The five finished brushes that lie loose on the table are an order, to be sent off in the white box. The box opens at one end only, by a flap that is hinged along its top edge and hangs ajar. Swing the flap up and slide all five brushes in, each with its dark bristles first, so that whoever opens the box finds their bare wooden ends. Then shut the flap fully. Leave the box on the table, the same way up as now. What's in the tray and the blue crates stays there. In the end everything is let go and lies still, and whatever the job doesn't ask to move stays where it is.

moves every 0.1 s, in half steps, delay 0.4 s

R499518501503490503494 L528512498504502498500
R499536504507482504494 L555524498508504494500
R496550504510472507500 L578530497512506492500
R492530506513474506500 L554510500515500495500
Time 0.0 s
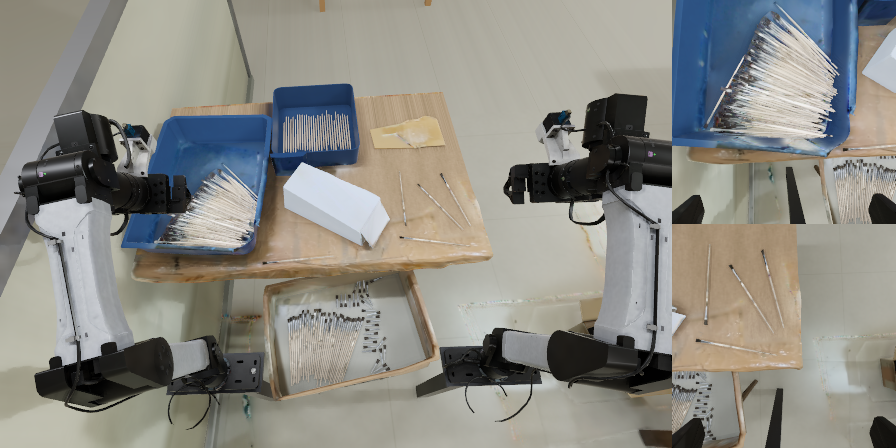C561 R588647344493589546600505505094 L417650341501588548600497503094

R488522513517470508493 L550504507520496496500
R487524515520466507493 L554508511521496495500
R485540511519464509500 L570520509519498493500
R485528508515468508500 L551510508518496492500
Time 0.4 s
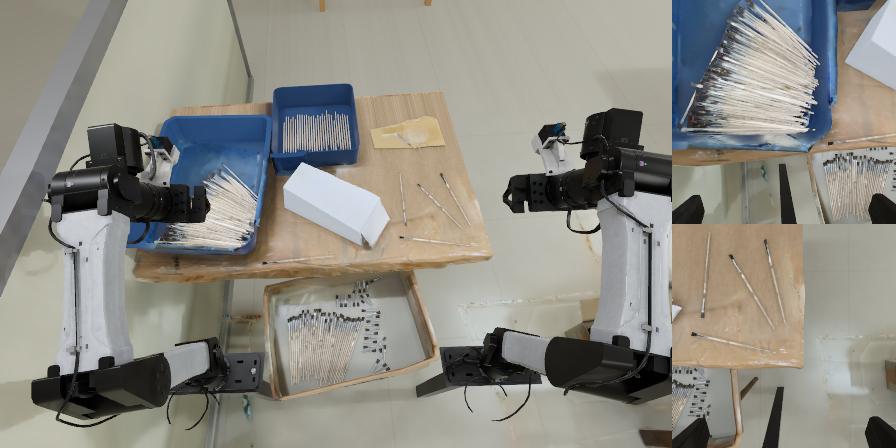C561 R589654344489589544599507510089 L427656339506588547600494497094

R484524512517468508493 L550506513521494492500
R485524514520466507493 L555508514521494492500
R486540509519462509500 L571516510521498492500
R485528508515468508500 L550506513519496493500
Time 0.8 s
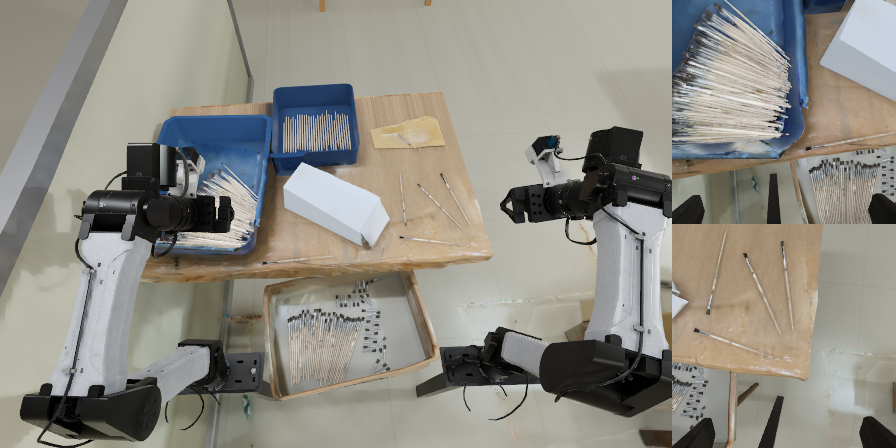C561 R589661344480586547597510522083 L438661338510586551599492493094

R484524509517466508493 L548504516521492492500
R482530511519466509493 L555506517522492490500
R485546508516464512500 L572514513523496489500
R485536505512470511500 L552506514519494490500
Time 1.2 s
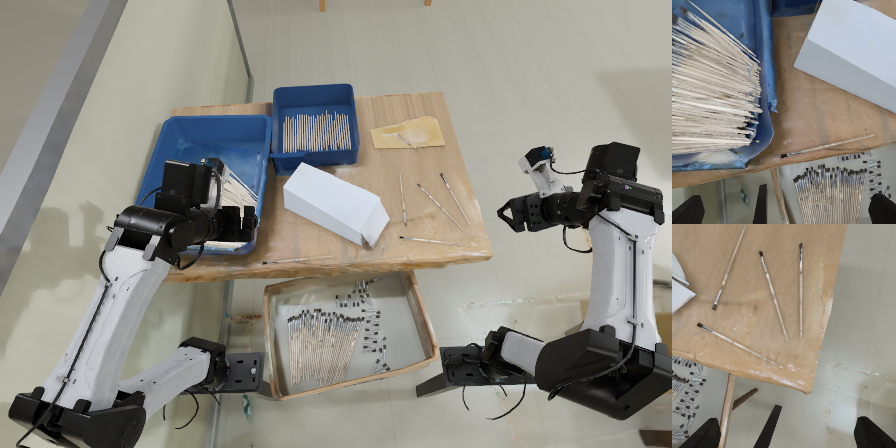C561 R589667345472583548593512535077 L449666337515583554599490489094

R485532508515468511492 L549502517521492489500
R482532508518466510492 L555502517523492489500
R482546505516462512500 L570514512523496489500
R482536502512470511500 L552506511519494490500
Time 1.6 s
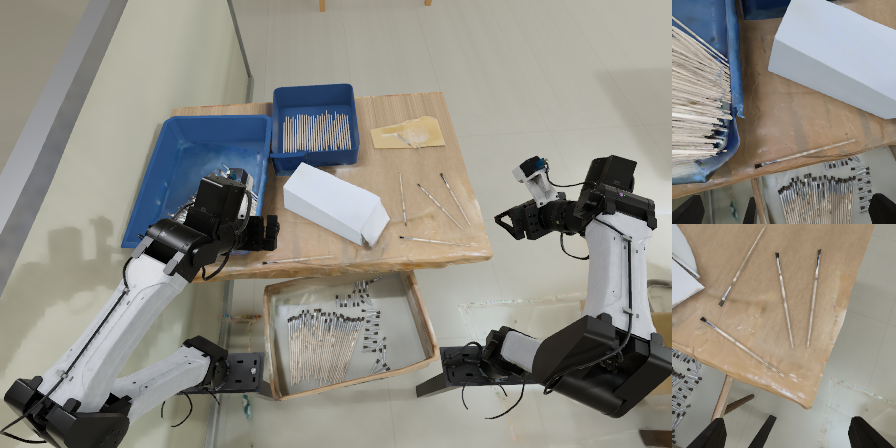C561 R589674345463579548587512547070 L459671336518579558598488486094

R482532502515468511491 L550504513521492489500
R482532502516468512491 L556510512522492487500
R483544501516464515495 L571524505522496487500
R483534498512472513500 L553516507518494489500
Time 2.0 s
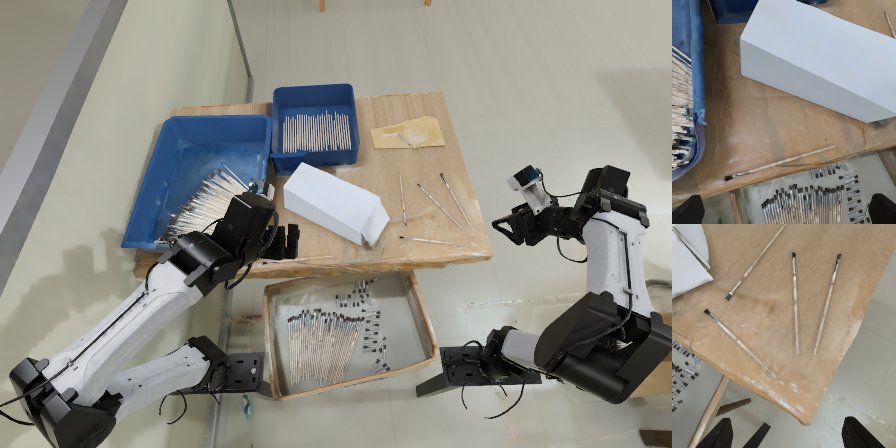C561 R589680346454576546580512559063 L469675335522575562597486482094

R483532498512470513491 L552510511519492488500
R482532500515468513491 L559508510520494486500
R482544500515466516495 L570522503520496486500
R481530497512474513500 L555516504516496488500
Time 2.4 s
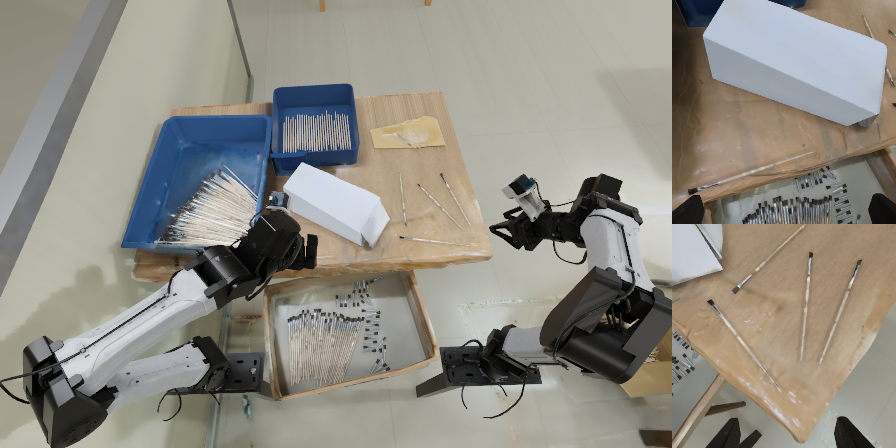C561 R589687347446572544571511570055 L479680333526571566597484479094

R481528494514472515491 L554512506518494486500
R481530494515470516491 L561508507520494483500
R483542495514468518495 L572520500522496485500
R483526495511474515500 L555514501518496486500
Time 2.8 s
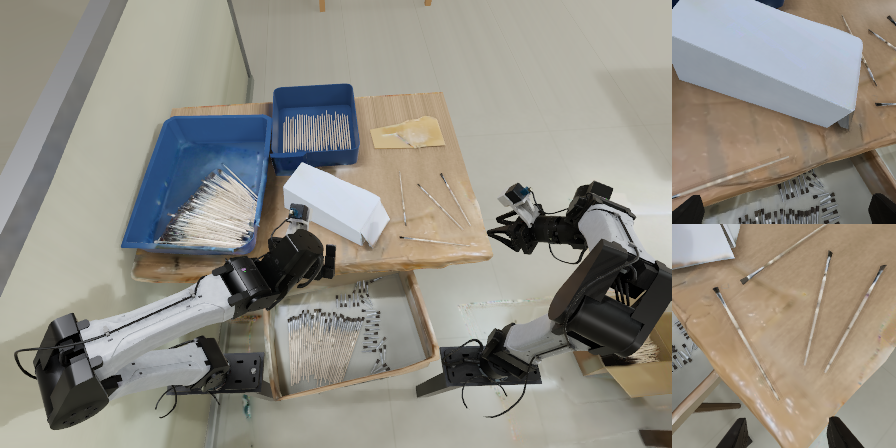C561 R589695348439569539560509579046 L489686332529566569596483476094

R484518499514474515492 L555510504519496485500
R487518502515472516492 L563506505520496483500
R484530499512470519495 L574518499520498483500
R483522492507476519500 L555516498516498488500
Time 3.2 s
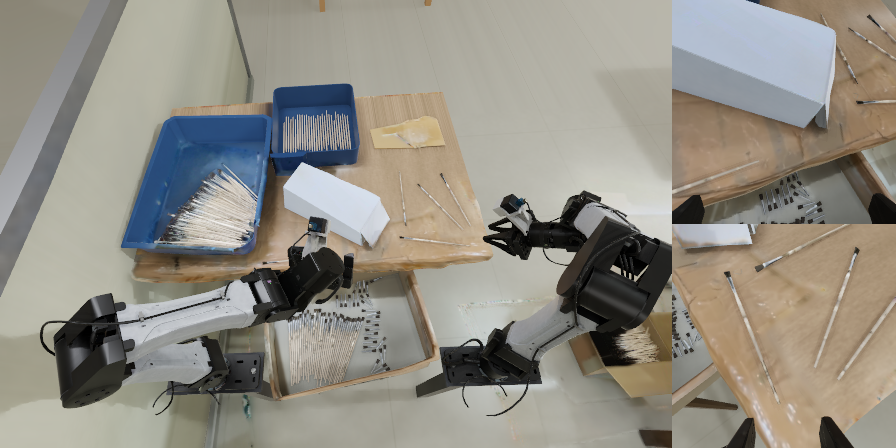C561 R588703347431565533549508587038 L498692329533561572594481473094

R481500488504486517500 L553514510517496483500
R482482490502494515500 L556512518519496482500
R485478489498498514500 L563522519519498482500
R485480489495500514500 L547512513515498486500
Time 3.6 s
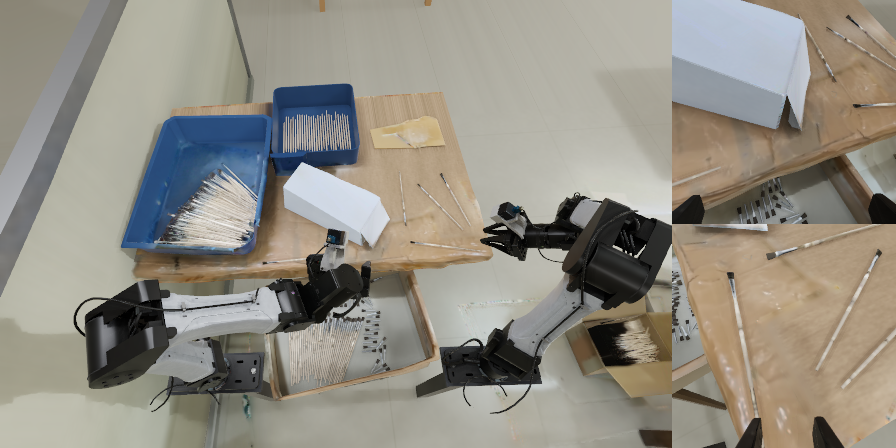C561 R588710349426562527536502593030 L508697327537556574593480469094

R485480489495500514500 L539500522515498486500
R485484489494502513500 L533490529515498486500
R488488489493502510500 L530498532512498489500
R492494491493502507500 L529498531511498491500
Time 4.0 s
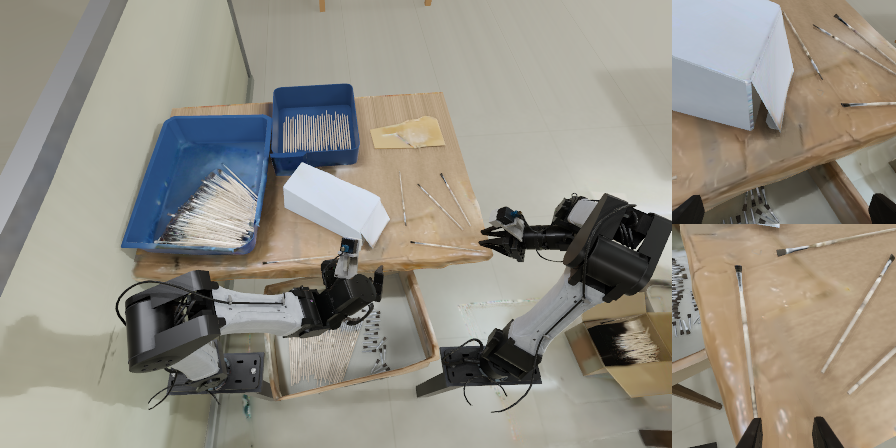C561 R588711348424560525531499595030 L516704328539551576592477468094

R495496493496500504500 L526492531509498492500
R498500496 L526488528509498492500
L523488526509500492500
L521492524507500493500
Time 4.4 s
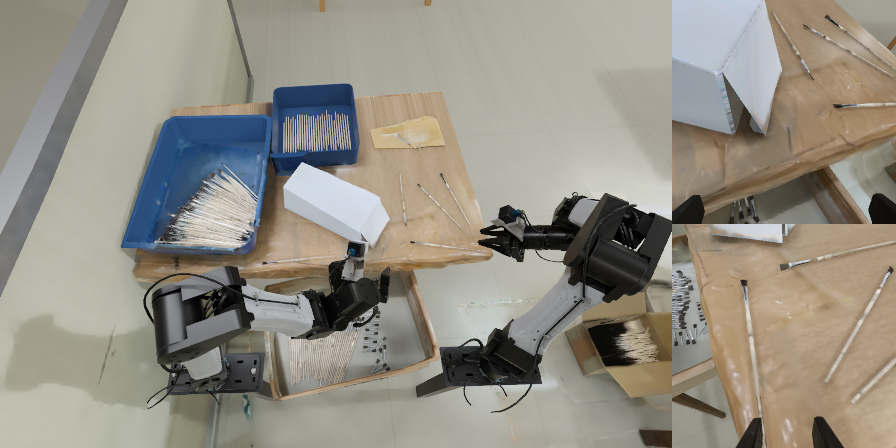C561 R587709348422557525531501595030 L520708330542547578591476466094

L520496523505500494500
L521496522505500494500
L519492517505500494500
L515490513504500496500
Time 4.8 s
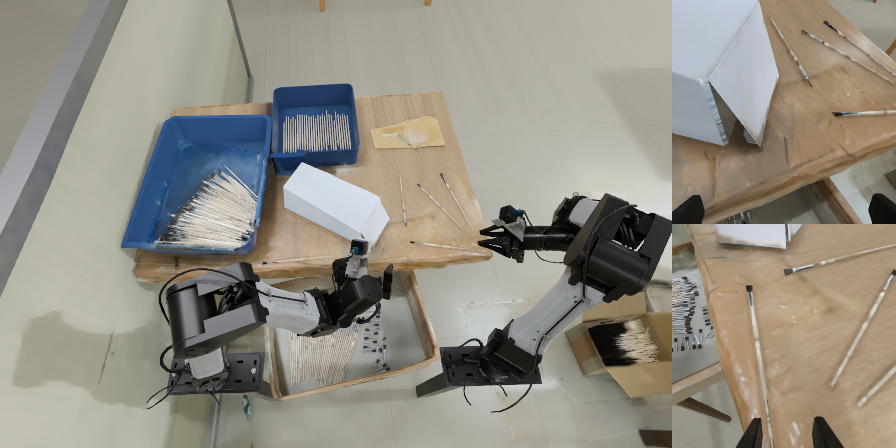C561 R586708347421556524531503595030 L522708332542545579591475466094

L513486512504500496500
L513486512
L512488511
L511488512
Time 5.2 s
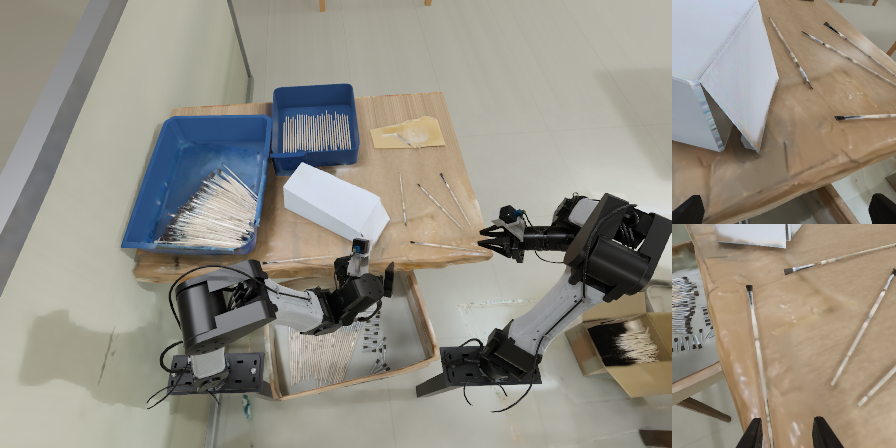C561 R586708347421556524531503595030 L523710334542544579591475466094

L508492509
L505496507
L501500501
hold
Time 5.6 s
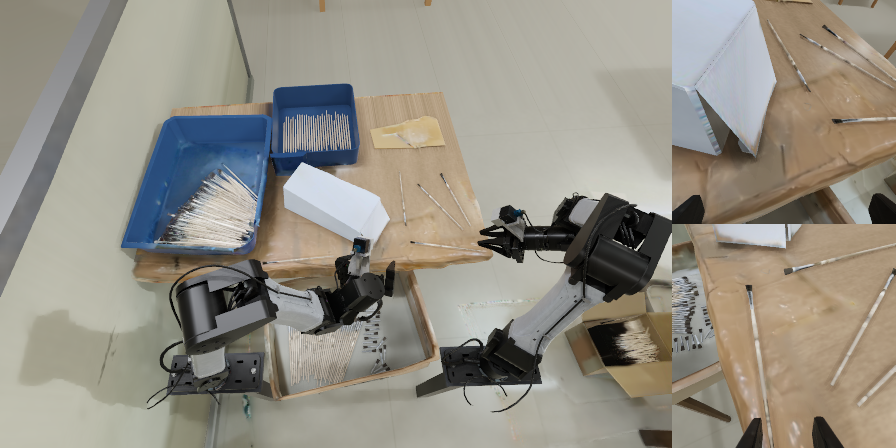C561 R586709347421556524531503595030 L524709334543543580590474465094

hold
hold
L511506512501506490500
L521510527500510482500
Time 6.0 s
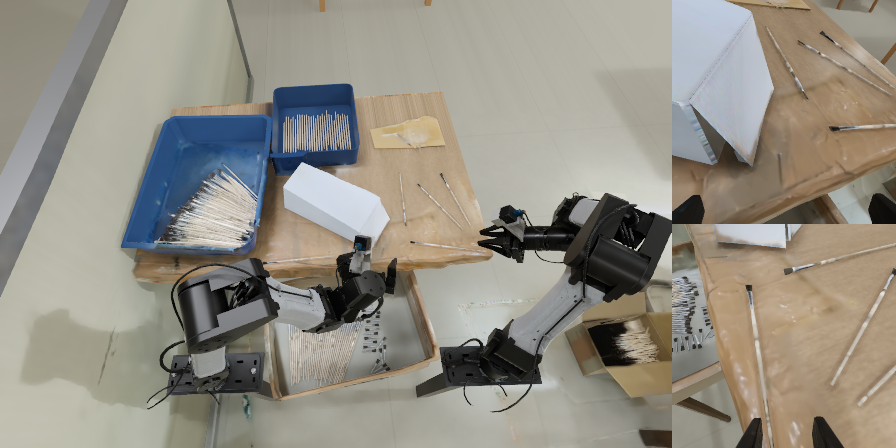C561 R586709347421556524531503595030 L524708335543542580590474465094

R500508497 L528514538502510480500
R498514496 L530510538502510480500
R498520493 L540500533503510481500
R495524488 L541494532503508484500
R493528483497498500494 L529492521504506490500
R492528482497498500494 L516494509503504494500
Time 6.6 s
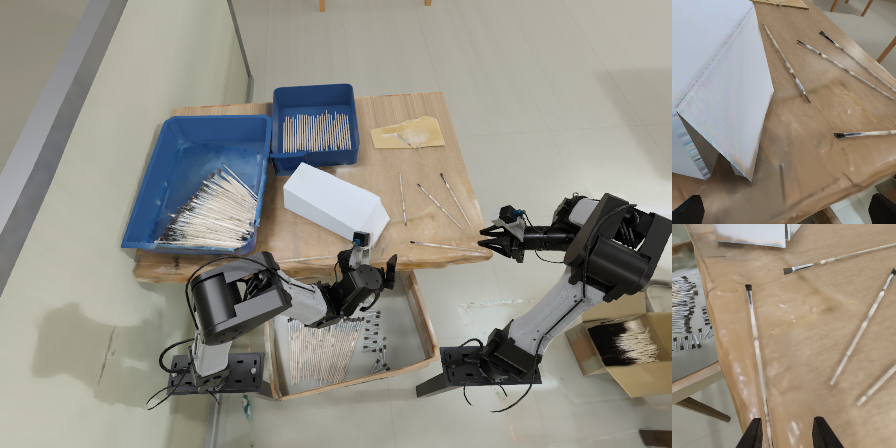C561 R586709347421556525531503595030 L526712340546540579588469464094

R493528483497498500495 L513484501496500483500
R492528482 L518474500490494469500
R489534485 L520466502486490458500
R488540487 L521460503485486451500
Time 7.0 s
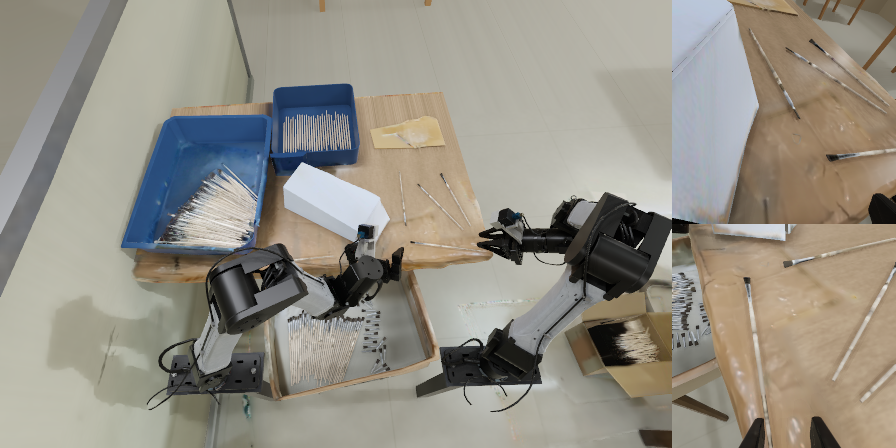C561 R586711347421556525531502595026 L531712345551536578585464461094

R486544482492498500500 L518458498484486446500
R486546477489498501500 L518454495487484443500
R486538477489498501500 L514450494488484441500
R487532475489498501500 L512448492490484440500
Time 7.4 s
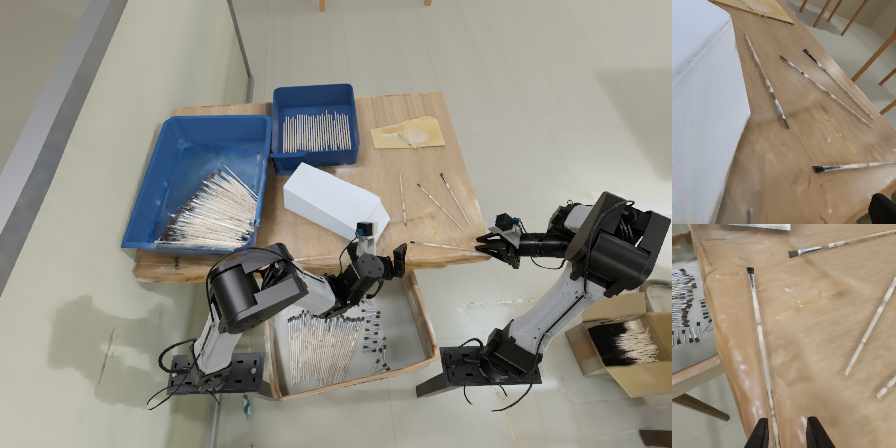C561 R586715346421556524531502595023 L533709346553533578581453465094

R489532477489496498500 L509448492490484440500
R492532476487496496500 L507448493490482440500
R494532476488496495477 L502448491488482441500
R494532476488496495477 L502444491488482441500
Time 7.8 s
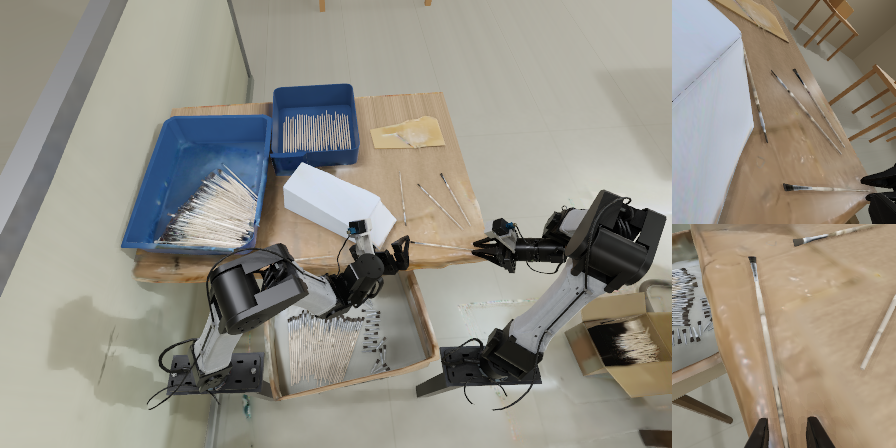C561 R585719345420554524531504595023 L534703346554525580570433474094

R496534478490494491493 L498436493490480442500
R496536478490494491500 L497426495490478442500
R502506486494494489500 L494420497493478451500
R507478493499496489500 L492416500496478462500
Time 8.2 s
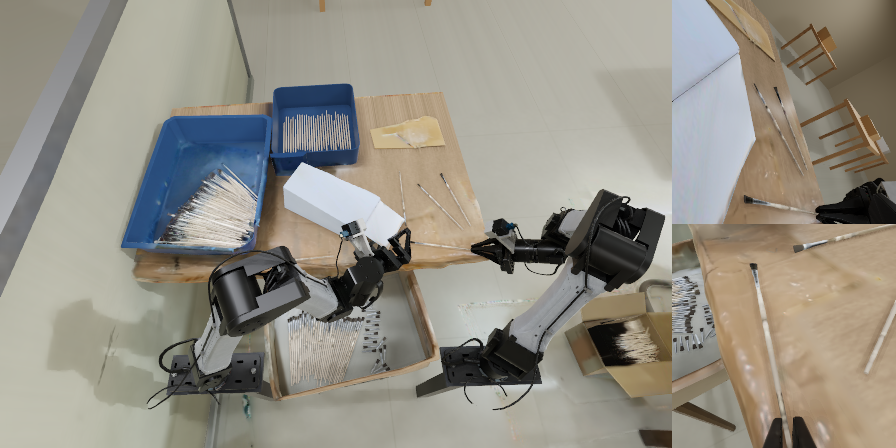C561 R584719344418552525532506595005 L535697347552516584552416483094

R511450499502496489499 L490410502498478469500
R511448502502496489499 L490422502499480477500
R475448501504504498499 L485426505500476492500
R437460492502510507499 L481432510499472507500
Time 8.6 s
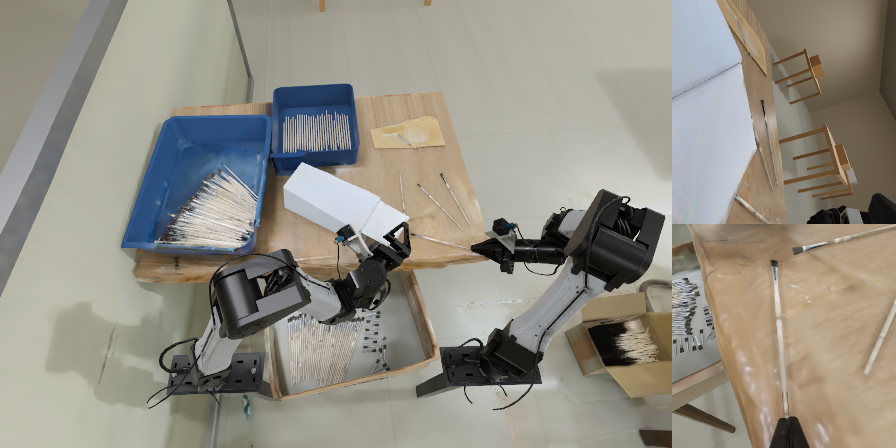C561 R584719344418552525532506595002 L534692347546510588536407492094

R427468488499512510499 L481436510501474511500
R418472502504516514499 L477442511501474520500
R422476516508522515499 L472452513499474528500
R429480514508520515499 L472464510497478530500
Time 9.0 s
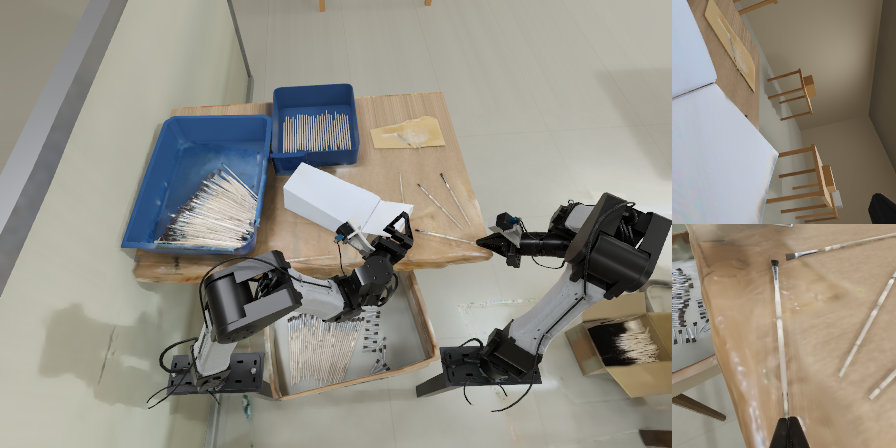C561 R585713345421556526532501595002 L533683349538507592530405495094

R428480521509522516499 L470468513499478534500
R428482529512524516499 L465472512498480538500
R431484526512522516499 L468474512498482536500
R459476531512516513499 L461476516497482540500
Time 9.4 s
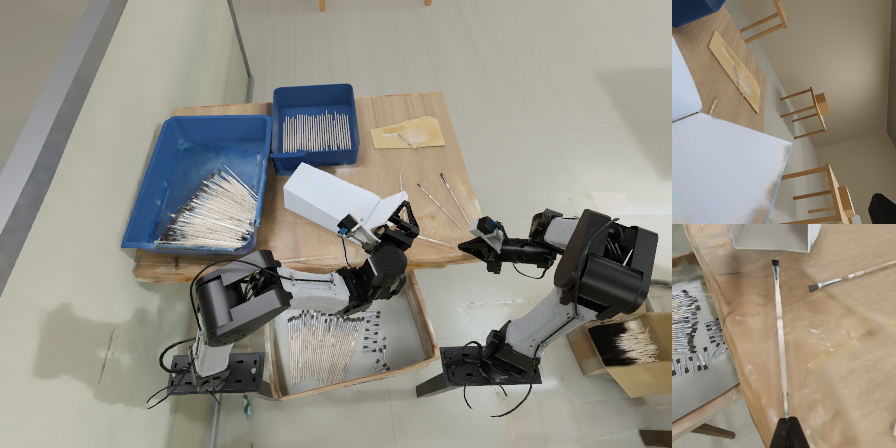C561 R571711342421553529536504593002 L532677352527510596537407499094

R489472539513514509499 L453478525497482545500
R502472534514508505499 L446484530494484551500
R498478517511504502499 L442490532493486556500
R496484510509502502499 L453490520494490543500
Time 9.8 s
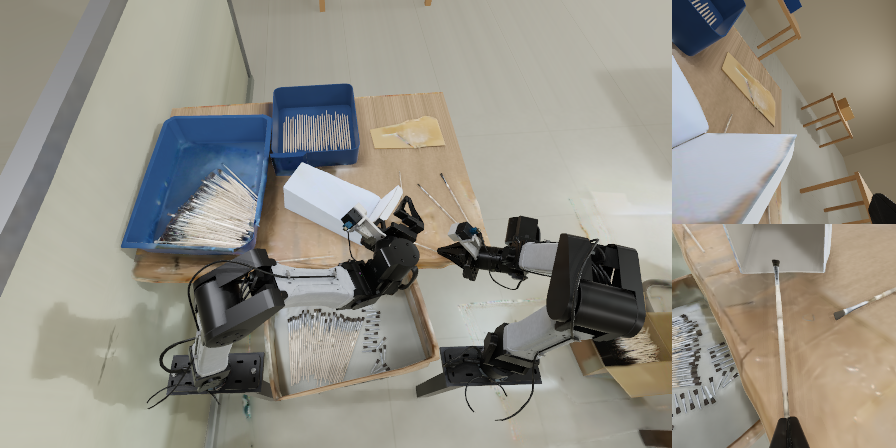C561 R559713341420549535543507590002 L532676354519515597551414503094

R495486506507500501499 L464486508497492530500
R496488502507500501499 L482488484499494516500
R494492497 L495486469502494510500
R497496497 L502486462502494507500
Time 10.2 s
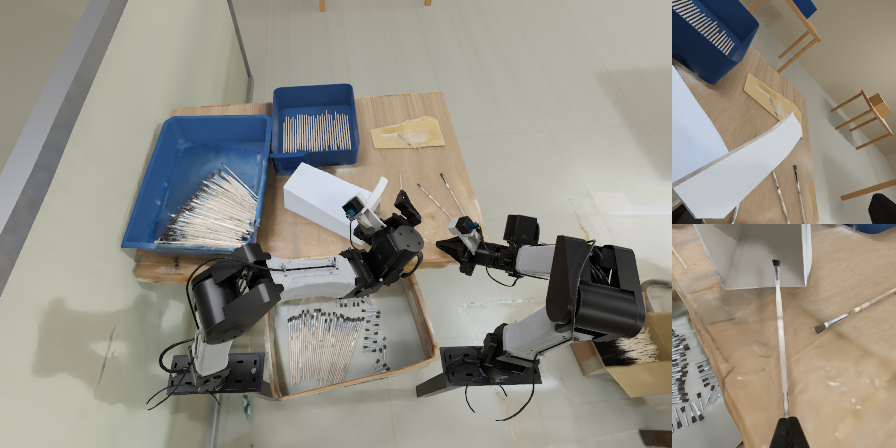C561 R559711345421546540547505588002 L528678359511521597568427508094

R496498499 L506488463502494504500
L505492467
L500496473501494501500
L497500476500494503500
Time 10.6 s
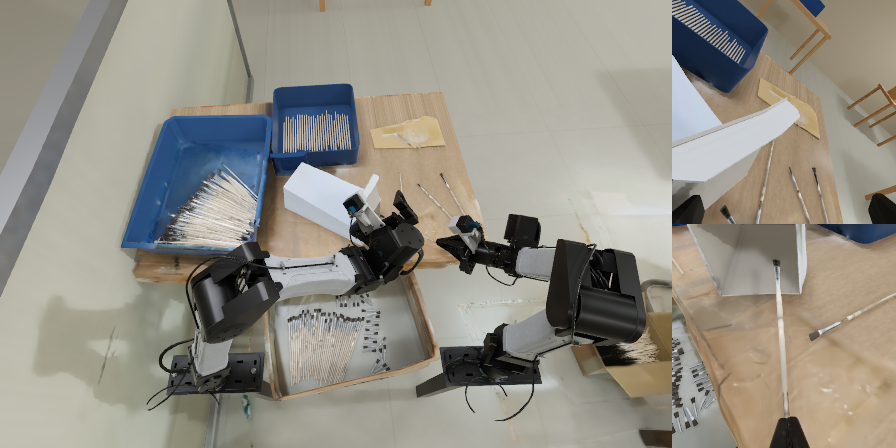C561 R559709345421545542548503588002 L526679359508523597574434510094

L499502477500494503500
L500504479500494503500
L502506477502494504500
L499508483500494506500
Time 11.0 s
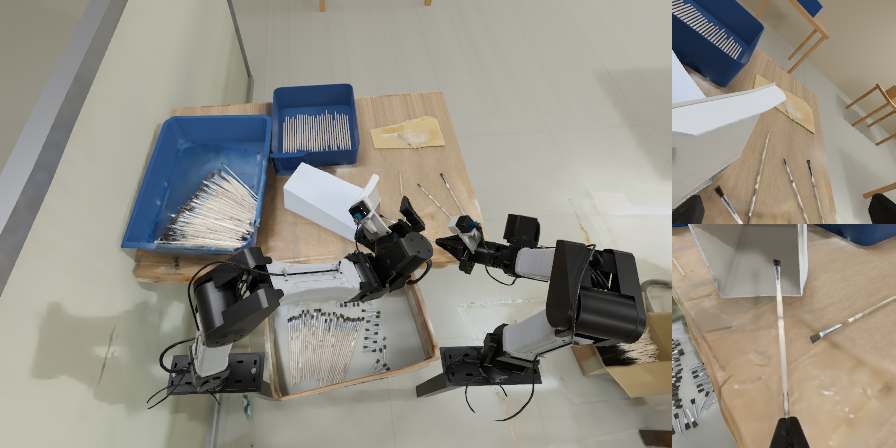C561 R559709345421544542548502588002 L529678355508523597574433509094

L495508488500494506500
L492506491500494506500
L491504492502496504500
L491504492500496506500
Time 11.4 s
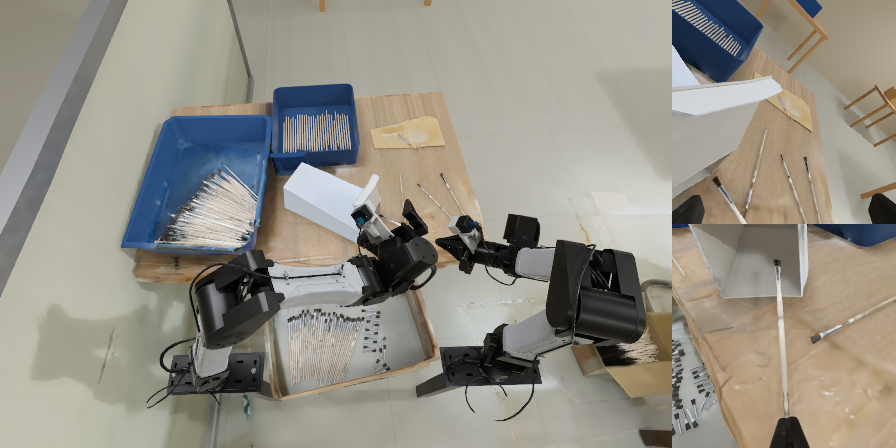C561 R559709345421544542548502588002 L530678352508522597573433509094

L493504493500496506500
L494504492
L495502493
L497502497
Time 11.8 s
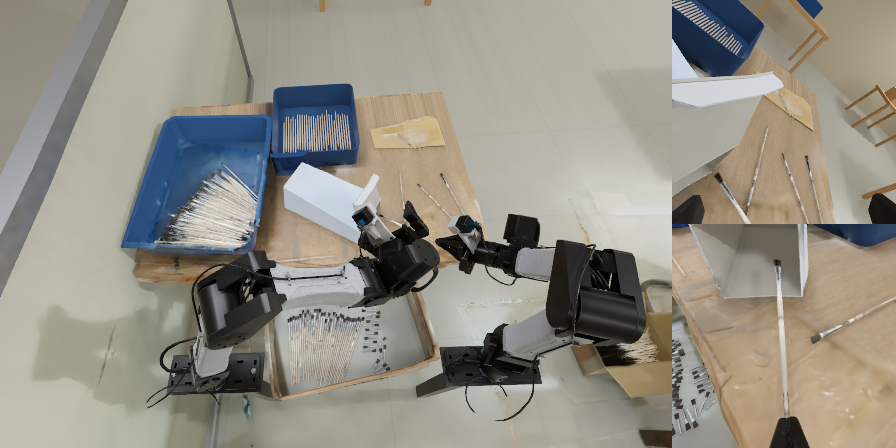C561 R559709345421544542548502588002 L530678352507522597574433510094

hold
hold
hold
hold
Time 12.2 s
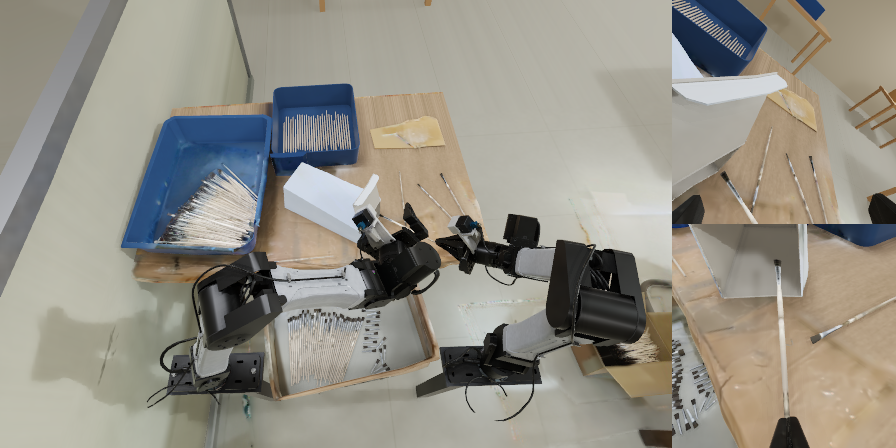C561 R559709345421544542548502588002 L530679351505522597575435511094

R475504516 L491502486497506503500
R449508530499498499499 L481504470496512507500
R433512545 L472508456495516512500
R437516559500504497499 L472498451492524515500
R442512571503510497499 L478484456491528513500
R445504580505512497499 L481482461489530515500
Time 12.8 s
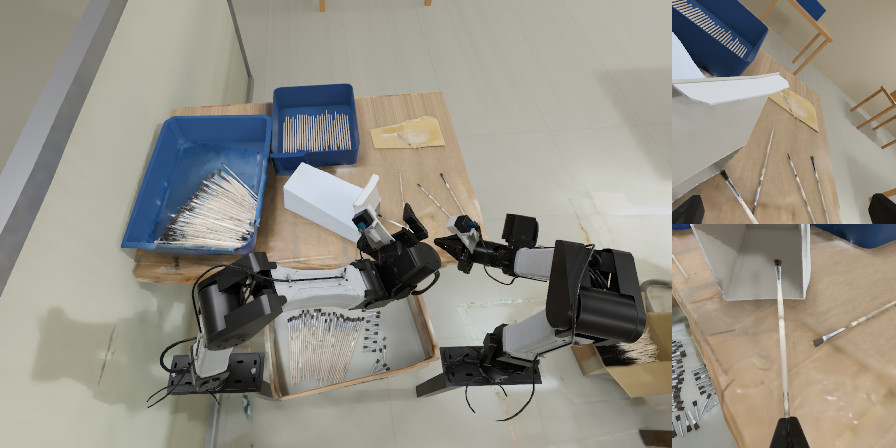C561 R556709345419544540546503589002 L529680350505523597576436511094

R442496585510512498499 L484492461488534519493
R441496587510514498499 L484502458487536523493
R446498578510514498499 L486506458487536523500
R445498577510514498499 L485506454486538525500
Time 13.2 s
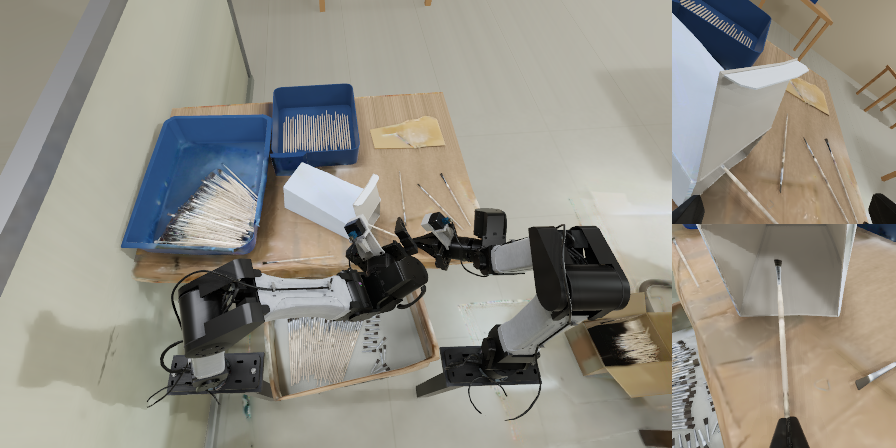C561 R543713348417545533540507591002 L524682344511527596581442507094

R442498577510514498499 L482506449484540526500
R456496568508514500499 L483506456487534523500
R457498563507514498499 L481510459486538525495
R458498562507514498499 L475516462485542529495
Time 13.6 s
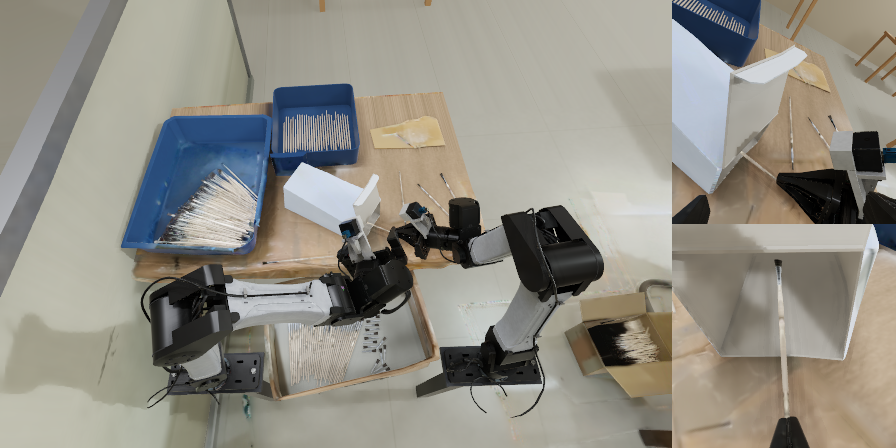C561 R531714356417545533540507592002 L521682339520533592587451499088

R468498554507512498499 L464522471483546533492
R485498543507512498499 L459520482483548533494
R503496532507512498499 L455522500482550535491
R506498529507510498499 L455528502482552535494
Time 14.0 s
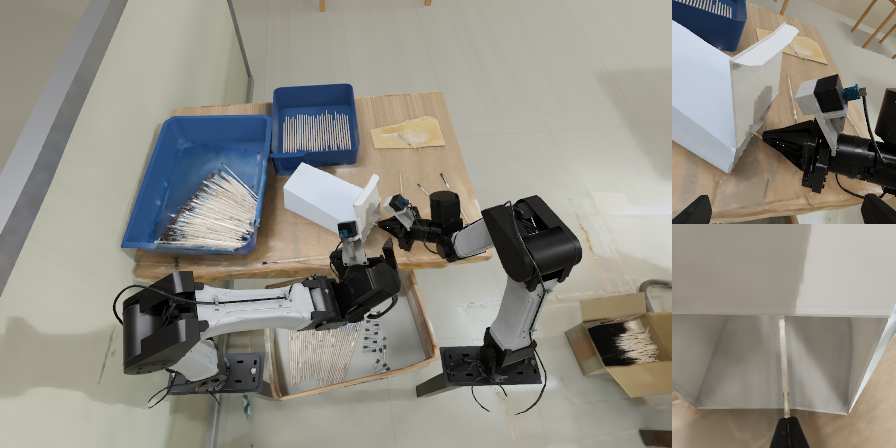C561 R522715362418545534541506591002 L519683333529541586591461488085

R504498528507508498514 L457530500481554536492
R504498528507508501512 L460532497479556535494
R529490510506508500510 L466528493480554531491
R556484488506506500500 L471520490484550526494
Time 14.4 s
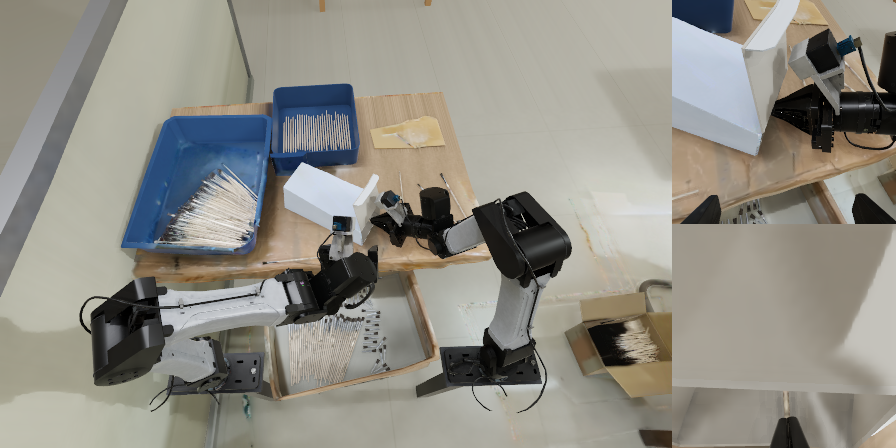C561 R519715365418546535542506591002 L511685332536553576593474474074

R576480469 L480510490487548521500
R559476470 L492496488492538509500
R554468476504500501500 L494488495493536507494
R560468475501504499500 L491486498493536507494
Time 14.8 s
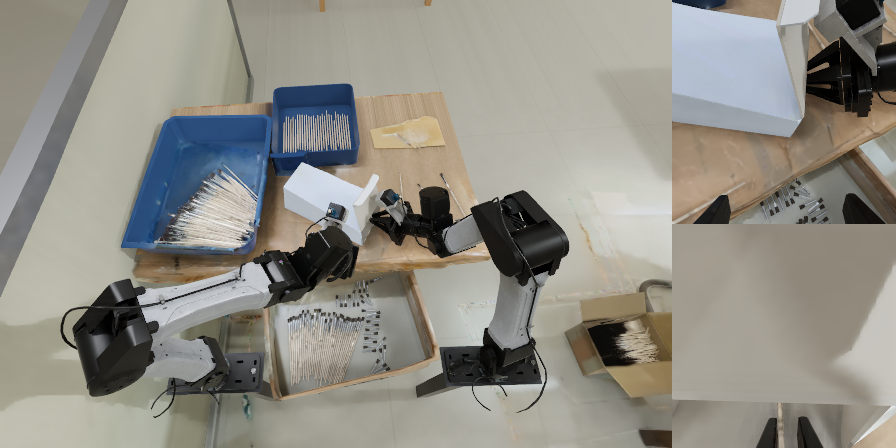C561 R520716366419546538544505589013 L503692335538568563590488459064

R575466470497510497500 L486486504493536510500
R558476474497508497500 L492488500495530506500
R555480471496508499506 L491496498493532507494
R561488468491510498506 L487504496491534510494
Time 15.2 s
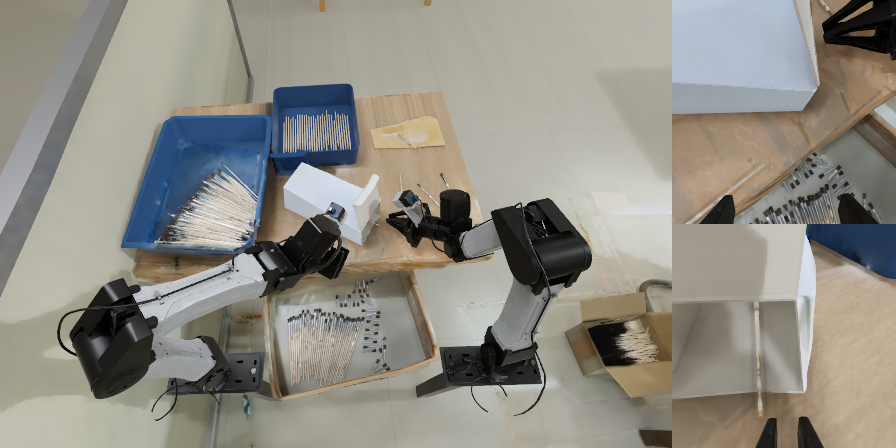C561 R531712365422545543550503587014 L498695334539576552584494446059

R576482466491514498500 L482506502489534515500
R557482473494508497500 L490502499492528509500
R555494471494508497500 L490502496492530509494
R560506466490508496500 L486504498491534510494
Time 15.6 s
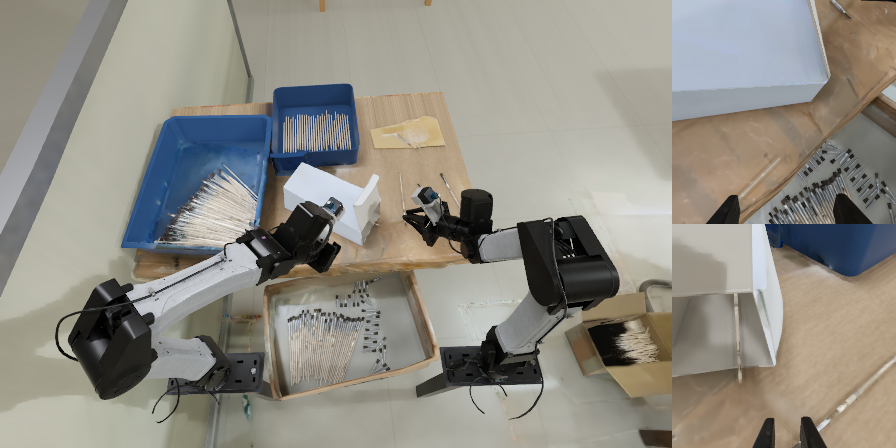C561 R541707364426545550557502582018 L494695336539580545578497438053

R576508463490512496500 L480506504488534513500
R582508466491514498507 L478506504488536513495
R577516465493512499507 L477508498487538515495
R576526460493512499500 L477510496487538515500
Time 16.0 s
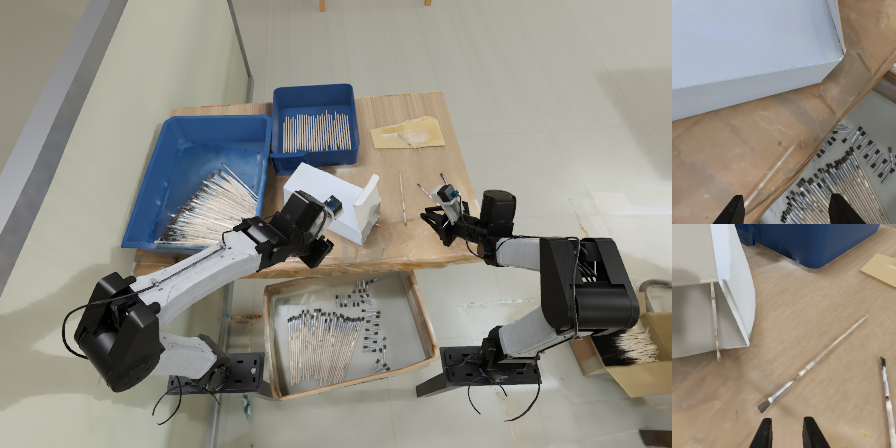C561 R553703363432547557565502576019 L490697337536585538571501430048

R545522465494506500500 L485504492489530509500
R542518468496504499500 L485506489489530509500
R548516470497506500500 L482506487489530509500
R569520471496512499500 L478510491488532511500
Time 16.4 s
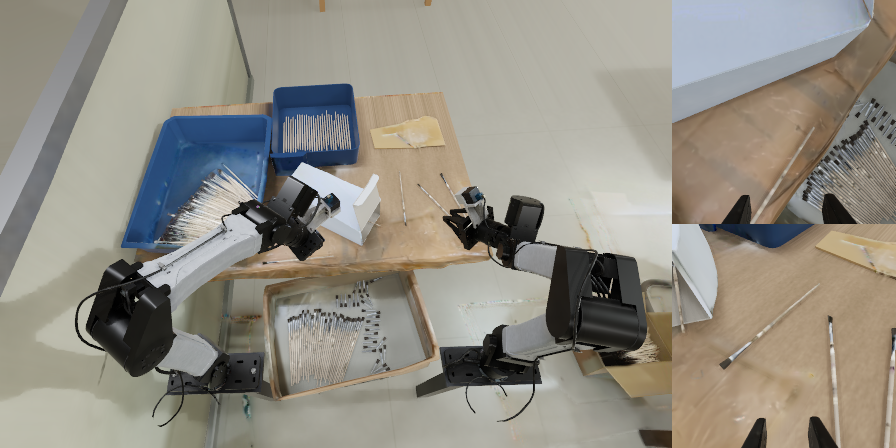C561 R568704362441549564574502567025 L485699340531591529562504421042

R548520473497506500500 L485508489489526506500
R513518474 L478512486486530509493
R490512478496492504500 L471514482484536515493
R483508480496492504500 L476510484488530511500
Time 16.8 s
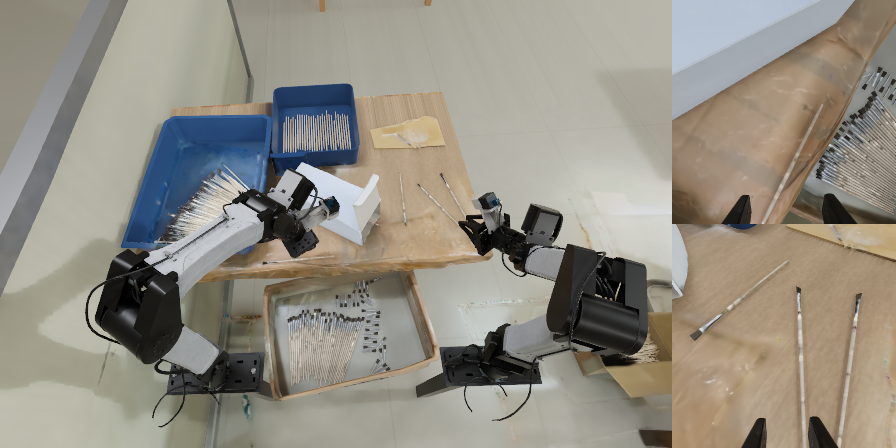C561 R579706360448551568580502560025 L480701340525594521551505414042

R485508481496492504500 L474512484487532512500
R486508482496494504500 L472512483488530513500
R486506482496494504500 L469514486487530515500
R486506485496494504500 L477510487491522510500
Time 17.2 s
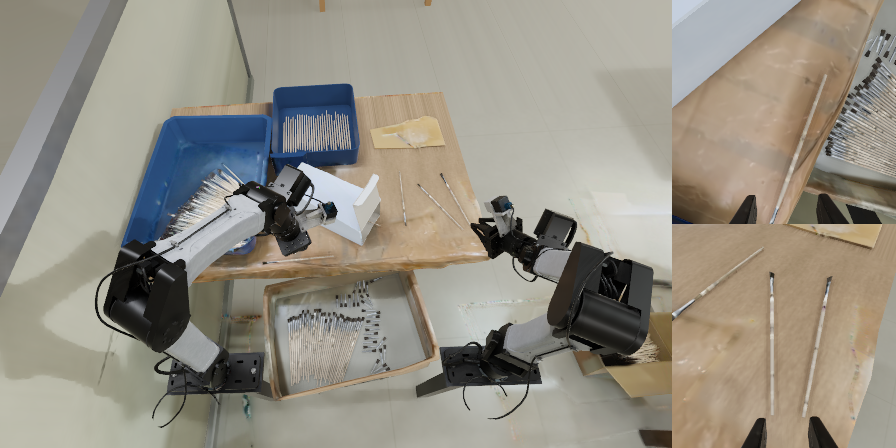C561 R585708359451552570582501557025 L475703339519597513540504408036

R491504489 L479506487491520508493
R495500493 L482504490492518506493
L483506492492516506500
L481508491491516508500
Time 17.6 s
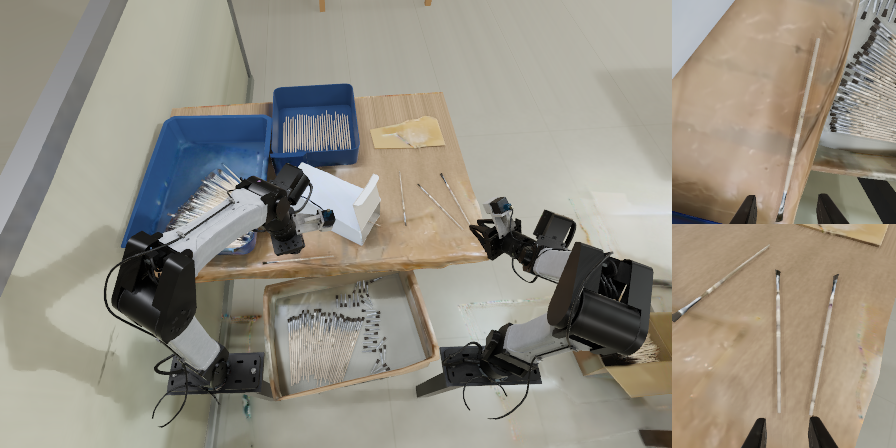C561 R584708358449552569581502558025 L471706338512599506527502404035

L482508490491516508500
R503496503 L482506490491516508500
R503496503 L487502491492512503500
R503498503 L492500491494506500500
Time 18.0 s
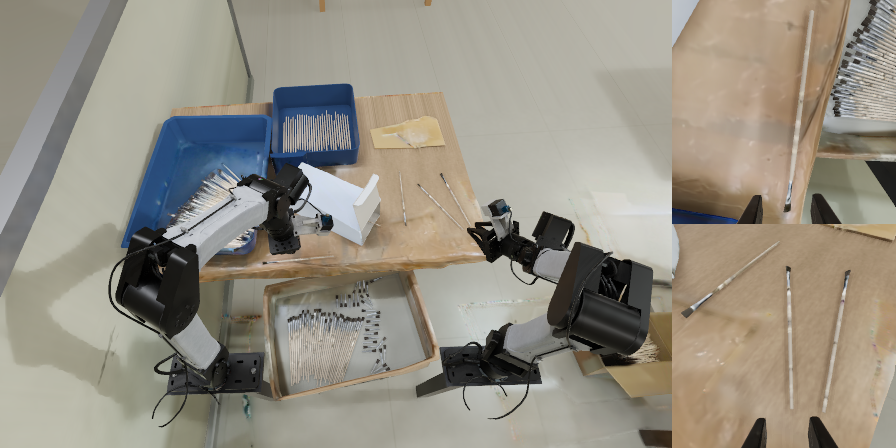C561 R582709356447553567580504560025 L468707338507600503519502402029

L497498492494504497500
L500498492496502496500
L500498492496502496500
L500498492496500496500
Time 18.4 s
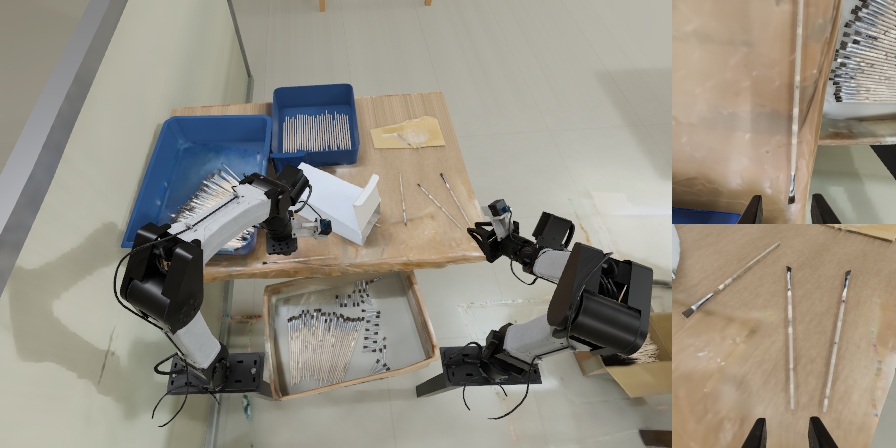C561 R582709356447553567580504560025 L465708337502600501513500401029

L500498492496500496500
L502498491
L504498493
L505498494
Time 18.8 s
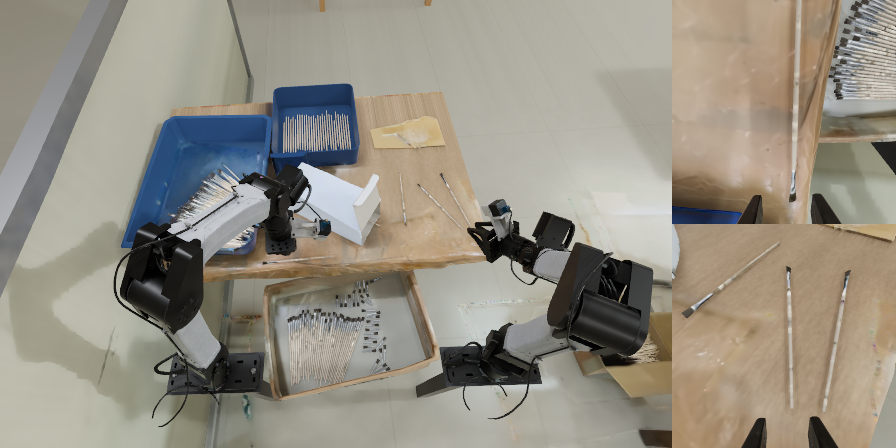C561 R582709356447553567580504560025 L465708337502600500512500401029

L503498497
hold
hold
hold
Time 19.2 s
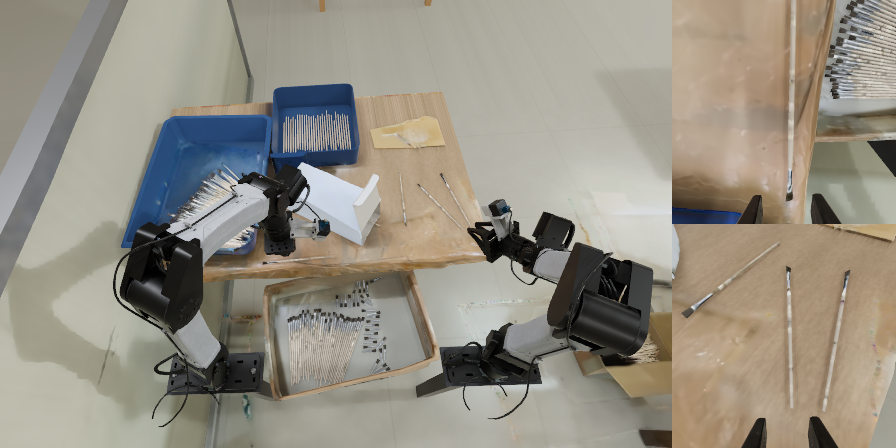C561 R582709356447553567580504560025 L464708337502600499512498401029

hold
R490512518
R479526535
R471540547
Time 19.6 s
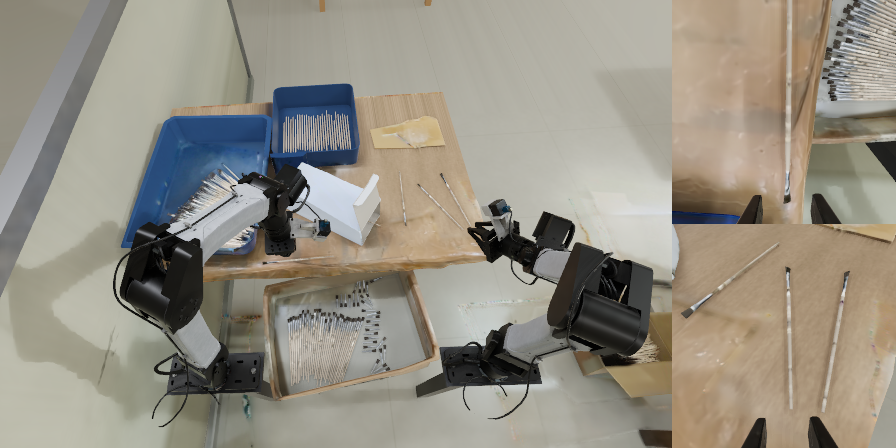C561 R583709356447552567580504560025 L465708336503600498512498401029

R469544556
R486534549503506497500
R498526541505506497500
R502526518500506497500
R497532500493506499500
